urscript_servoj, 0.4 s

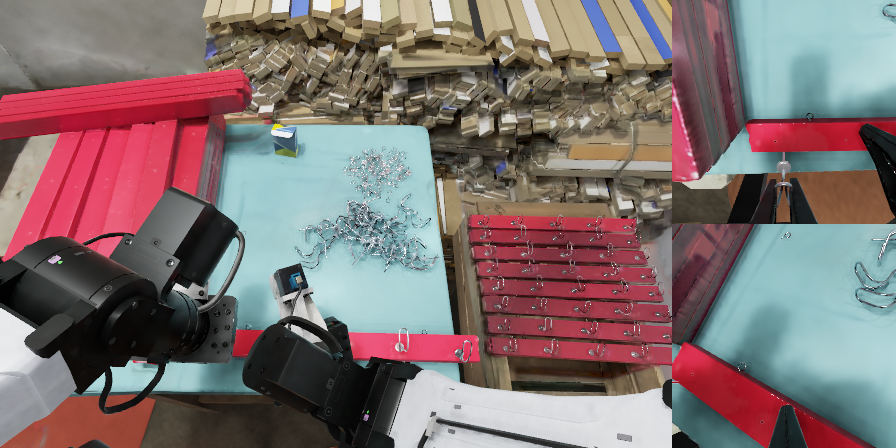R joints 67 93 31 11 18 41, 182 73 29, 52 44 -74, 41 -88 -24, 0. L joints -26 63 40 -59 -4 -24, 171 160 88, 16 0 -99, -3 -100 -1, 11. Camera 56 5 569, 48 1 -88, 1 -100 0
servoj([1.1769, 1.6169, 0.5383, 0.1929, 0.3141, 0.7122]) # right
rq_move(255) # right
servoj([-0.4528, 1.1026, 0.6936, -1.0222, -0.0641, -0.4235]) # left
rq_move(226) # left

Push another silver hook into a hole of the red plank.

servoj([1.1767, 1.6196, 0.5480, 0.1605, 0.3077, 0.7090]) # right
servoj([-0.4325, 1.0988, 0.6780, -1.0140, -0.0662, -0.4213]) # left
rq_move(255) # left
